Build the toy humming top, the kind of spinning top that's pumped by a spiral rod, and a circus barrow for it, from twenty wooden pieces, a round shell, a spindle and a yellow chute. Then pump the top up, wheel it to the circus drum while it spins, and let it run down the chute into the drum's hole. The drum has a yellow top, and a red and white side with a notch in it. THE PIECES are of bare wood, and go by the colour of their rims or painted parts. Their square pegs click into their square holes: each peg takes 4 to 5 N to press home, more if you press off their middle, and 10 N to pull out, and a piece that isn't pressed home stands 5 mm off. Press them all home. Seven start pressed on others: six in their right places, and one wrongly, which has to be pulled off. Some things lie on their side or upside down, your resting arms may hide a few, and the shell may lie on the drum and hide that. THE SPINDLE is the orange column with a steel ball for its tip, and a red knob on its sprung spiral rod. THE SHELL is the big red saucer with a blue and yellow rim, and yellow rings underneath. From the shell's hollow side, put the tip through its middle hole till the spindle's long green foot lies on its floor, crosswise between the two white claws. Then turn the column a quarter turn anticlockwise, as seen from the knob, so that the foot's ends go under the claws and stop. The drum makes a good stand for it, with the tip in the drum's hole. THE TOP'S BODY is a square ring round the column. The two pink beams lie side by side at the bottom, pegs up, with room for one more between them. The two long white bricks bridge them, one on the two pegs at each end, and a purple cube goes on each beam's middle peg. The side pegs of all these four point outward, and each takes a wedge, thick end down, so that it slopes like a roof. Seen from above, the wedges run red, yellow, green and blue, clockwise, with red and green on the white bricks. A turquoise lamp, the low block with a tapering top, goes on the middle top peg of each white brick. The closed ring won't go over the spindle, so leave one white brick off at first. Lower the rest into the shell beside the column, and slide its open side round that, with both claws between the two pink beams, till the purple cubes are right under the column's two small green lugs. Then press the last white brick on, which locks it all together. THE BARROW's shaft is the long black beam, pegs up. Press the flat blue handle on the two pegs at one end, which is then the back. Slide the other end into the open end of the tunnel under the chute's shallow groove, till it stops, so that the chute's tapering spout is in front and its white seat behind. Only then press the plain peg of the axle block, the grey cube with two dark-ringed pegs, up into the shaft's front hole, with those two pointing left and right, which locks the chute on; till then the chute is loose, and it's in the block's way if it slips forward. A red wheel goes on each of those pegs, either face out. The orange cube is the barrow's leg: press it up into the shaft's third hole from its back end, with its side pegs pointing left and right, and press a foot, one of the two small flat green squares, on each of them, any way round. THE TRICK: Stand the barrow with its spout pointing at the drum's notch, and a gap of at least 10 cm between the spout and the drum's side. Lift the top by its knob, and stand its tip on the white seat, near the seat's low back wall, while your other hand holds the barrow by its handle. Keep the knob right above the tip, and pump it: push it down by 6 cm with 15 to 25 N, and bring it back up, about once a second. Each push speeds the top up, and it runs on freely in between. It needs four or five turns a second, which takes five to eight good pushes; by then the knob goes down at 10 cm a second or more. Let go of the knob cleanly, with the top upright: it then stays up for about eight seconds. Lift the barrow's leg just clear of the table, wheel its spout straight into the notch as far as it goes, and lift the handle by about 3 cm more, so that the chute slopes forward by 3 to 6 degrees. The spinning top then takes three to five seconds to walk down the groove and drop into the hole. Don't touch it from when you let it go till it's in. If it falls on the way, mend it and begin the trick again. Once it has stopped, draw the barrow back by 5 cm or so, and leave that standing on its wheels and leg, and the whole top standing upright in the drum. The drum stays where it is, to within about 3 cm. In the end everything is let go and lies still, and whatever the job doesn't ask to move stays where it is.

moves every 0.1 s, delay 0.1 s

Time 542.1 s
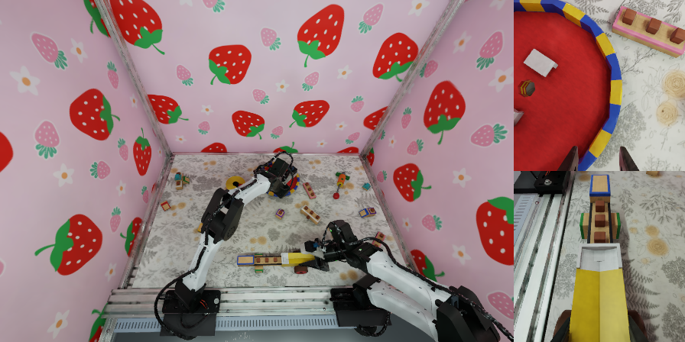C551 R540706309416554499499500600038 L534713392541584535565501424032

L530489504505507492500
L530492503505506492500
L529496502504506493500
L529498502503506493500
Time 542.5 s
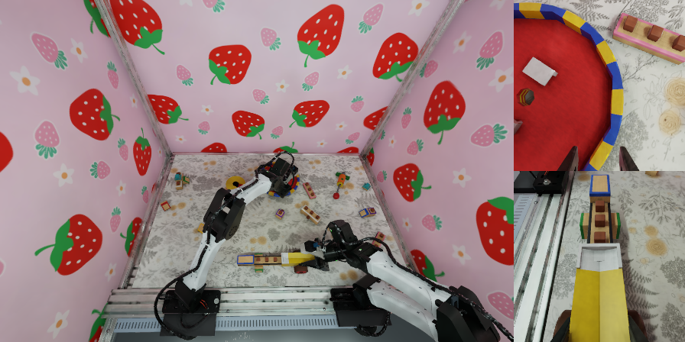C551 R540706309416554500499500600038 L536713393542583536564501423032

L528496502503506493500
L526493502504506493500
L525490500504506493500
L525489500504506493500
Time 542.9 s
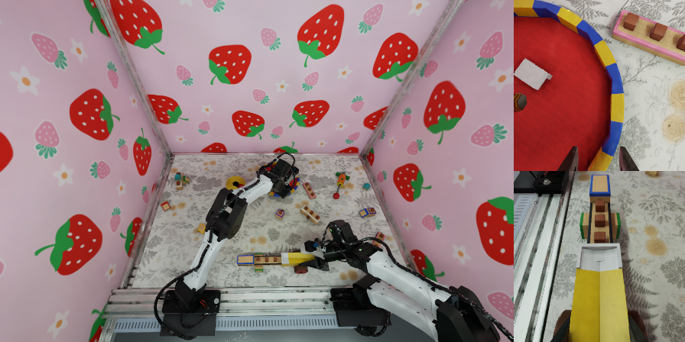C551 R540706309416554500499500600038 L537715394542584536564501423032

L524489499504506493500
L524489499504506493500
L524490499503506493500
L522491498503505493500
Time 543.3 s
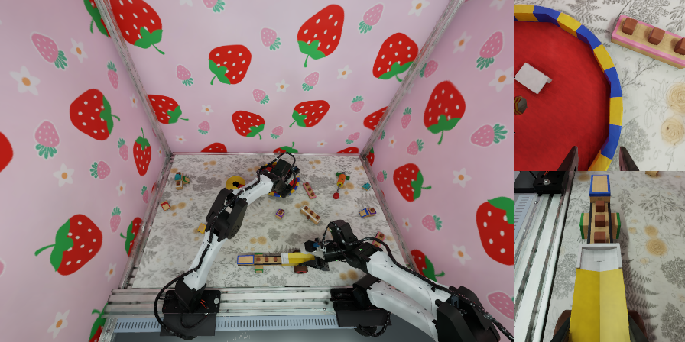C551 R540706309416554500499500600038 L540714394544582537563501422032

L515493499502504495500
L507496500501502497500
hold
hold
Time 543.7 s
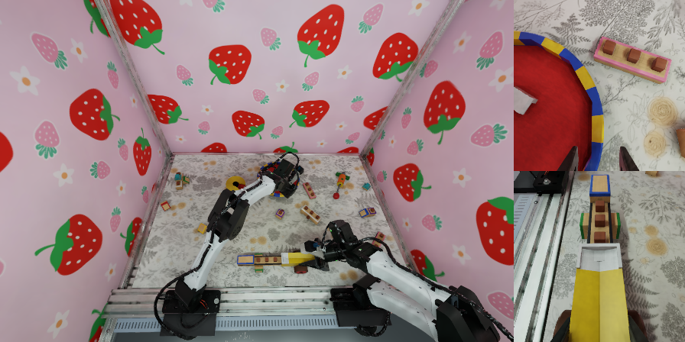C551 R540706309416554499499500600038 L544713393549579536560499420032

L498500501
L497501501
L498501501
hold
R500506499 L502508503
R500512498499499501490 L505513506
R500512498 L506513507
R500510498 L506513506
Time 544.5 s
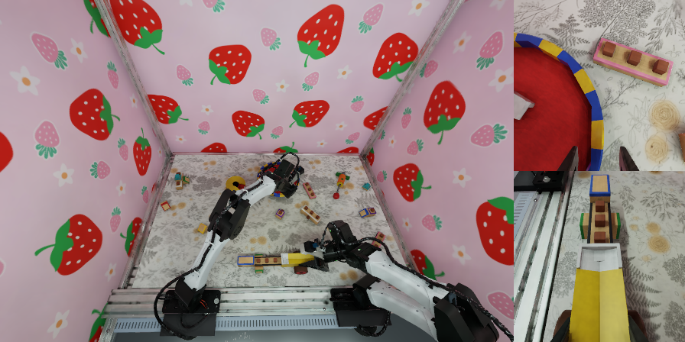C551 R540708309417555498499502600038 L545715394549579536560499420032

R498504499502499503490 L505509505
R498503500503499503490 L505506506
R498503499502499503490 L505505506
R498503499501499503490 L505504505
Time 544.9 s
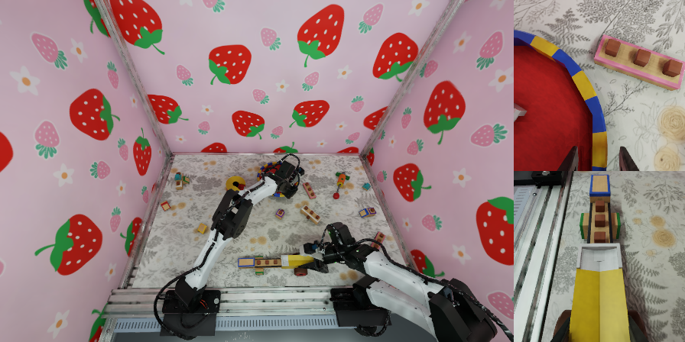C551 R540710308416555499499501600038 L546719396549579536560499420032

R499503499 L505505504
R499504498 L505505503
R499504498 L505506502
R500503498 L504504501
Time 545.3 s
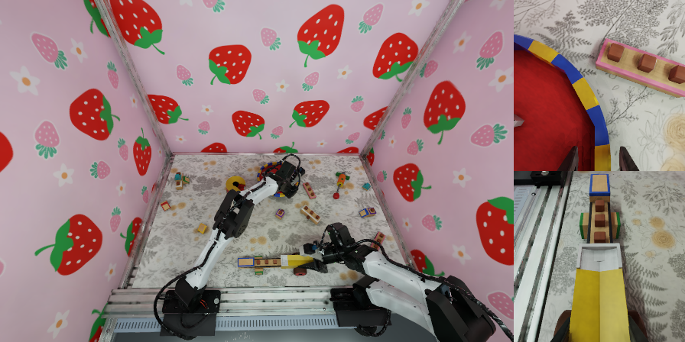C551 R540711309416554499499501600038 L547720398549579536560499420032

R500503498 L503502500
R501502497 L502500499
R501502497 L502499499
R501502497 L502500499
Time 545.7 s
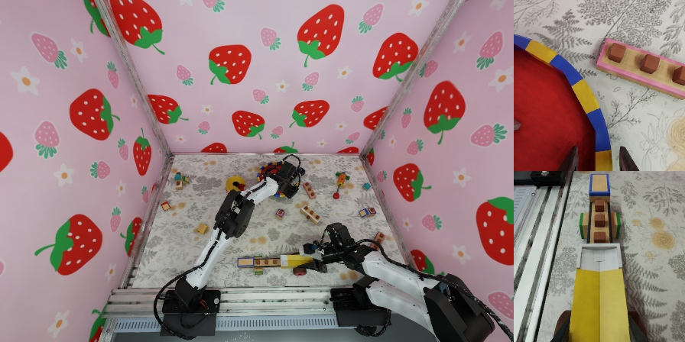C551 R540711309415553499499500600038 L548721398549579536560499420032

R501502497
R501501498
R500501498
L498501500
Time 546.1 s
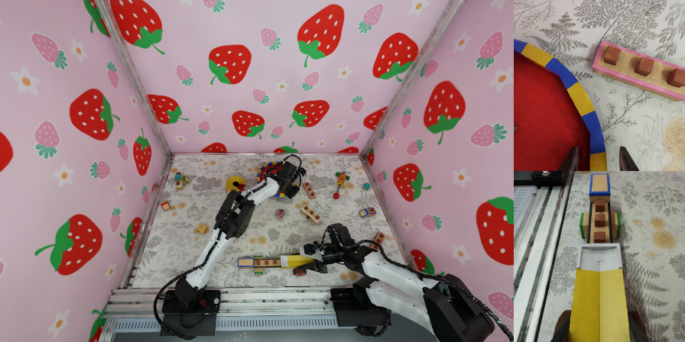C551 R540712309415553499499501600038 L549721397550579536560499420032

hold
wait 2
R500500499500499499514 L499501500499500500468
R500500499500499499513 L499501500499500500468
R500500499500500499513 L499501500499500500488
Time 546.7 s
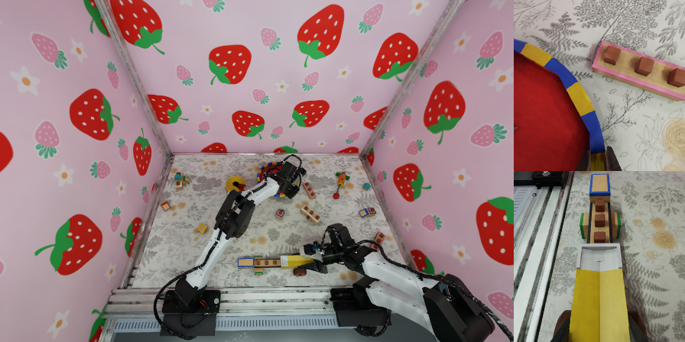C551 R540711308415552498498501600050 L549721397549579536560499420012

R501502501 L499501500499500500488
R502502502 L499501500499500500488
R502502502
R502502502
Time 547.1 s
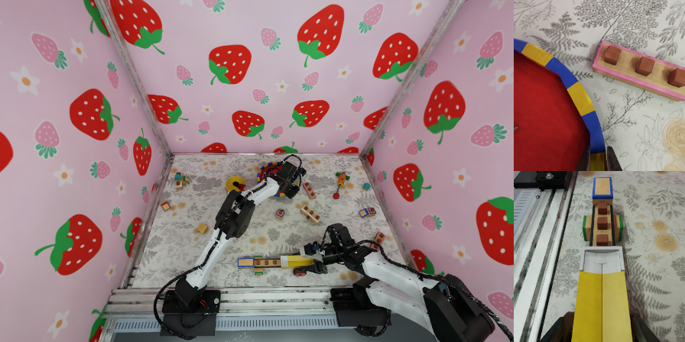C551 R540711308414552497497501600050 L549721397549579536560499420013

R501502502
R505499503 L501491502502500499490
R508497503 L503482505504500498490
R511493503 L504472508507500497490
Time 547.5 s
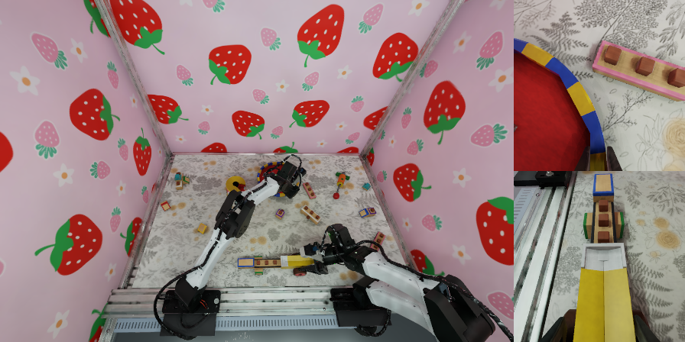C551 R541712308415553497498501600050 L549721397549579536560499420013

R512491502 L505463511509500496490
R509493498 L505463511509500496490
R507494495498497501500 L506456511509500495490
R506494494497497502500 L506450511509500495490
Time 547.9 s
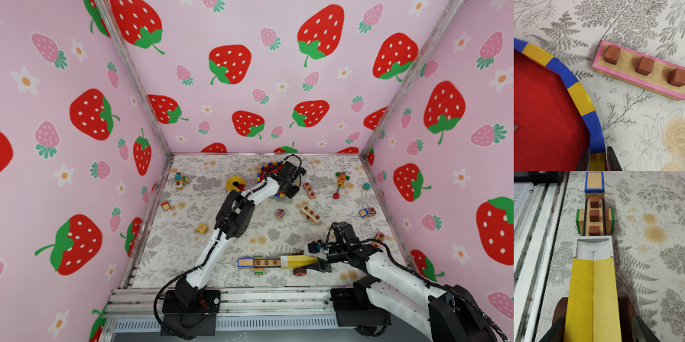C551 R544710309416555500500499600050 L548721397549580536560499420013

R506493496498498502500 L506446512510500495490
R505493496498498502500 L507444513511501494490
R503493496498497502500 L508443514512501494490
R502493496498498503500 L508443514512501494490
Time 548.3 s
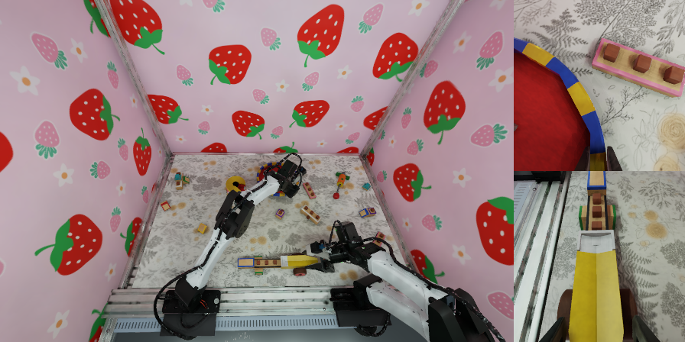C551 R546709309417555500500500600050 L548719397548581534560498420013

R501494497499498503500 L509441514512501493490
R501495496498498503500 L508442514513501493490
R501495497498498503500 L508443514513501493490
R501494498498499503500 L507445513512501494490
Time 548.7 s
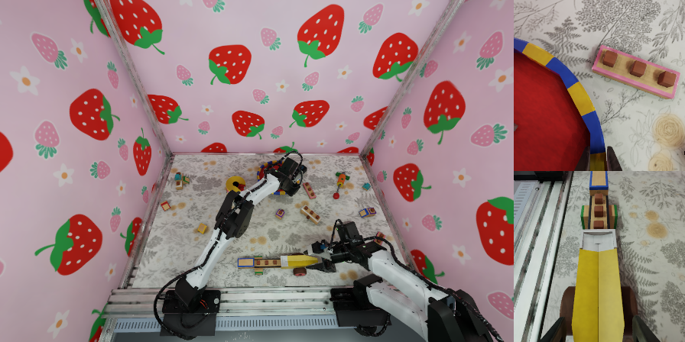C551 R547709309416555499499500600050 L548716397548581534560498420013

R500494498498499503500 L508444514513501493490
R499495497498499502500 L509445515513501493490
R499495498498499503500 L508449514513501493490
R498495499499499503500 L508450514513501493490
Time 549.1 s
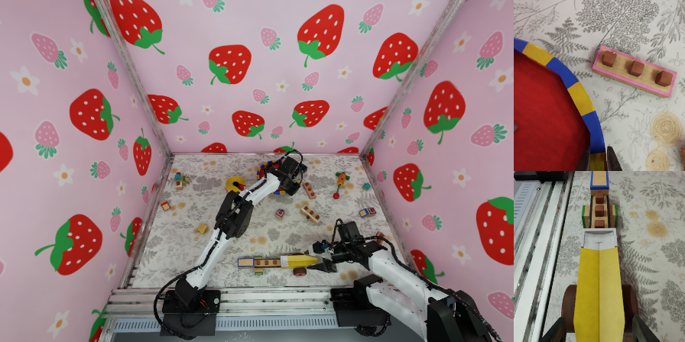C551 R548708309416555499499500600050 L548715396547582533560498420013

R498495499499499503500 L508451514513501493490
R499496499 L508452514513501493490
R499497499 L508453513513501493490
L507457512512501494490
